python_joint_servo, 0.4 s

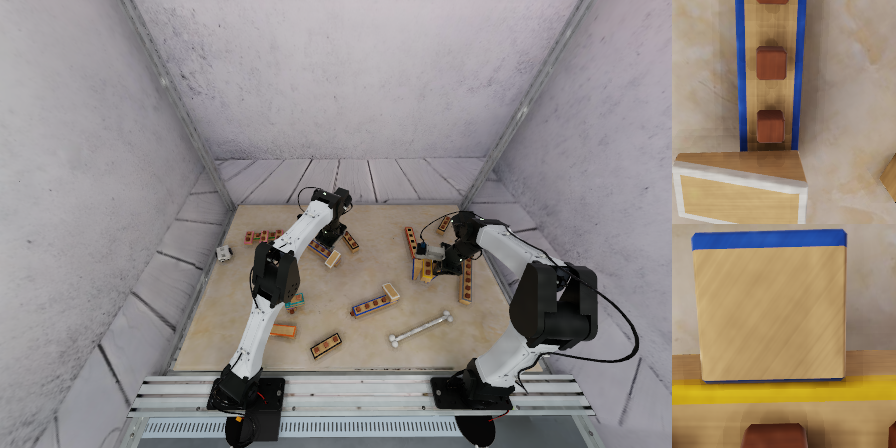R joints -4 103 77 -61 -15 -79, 340 -288 98, 7 24 -97, 97 -26 0, 31. L joints -28 138 135 -81 -2 -82, 435 76 112, 11 -2 -99, 81 -58 10, 38. Camera -43 62 784, 65 0 -76, 0 -100 0
right.servo_j([-0.068, 1.792, 1.338, -1.059, -0.258, -1.379])
right.gripper.move(0.031)
left.servo_j([-0.497, 2.408, 2.363, -1.413, -0.032, -1.440])
left.gripper.move(0.038)

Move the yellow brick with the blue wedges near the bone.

right.gripper.move(0.000)
left.servo_j([-0.504, 2.478, 2.359, -1.387, -0.202, -1.424])
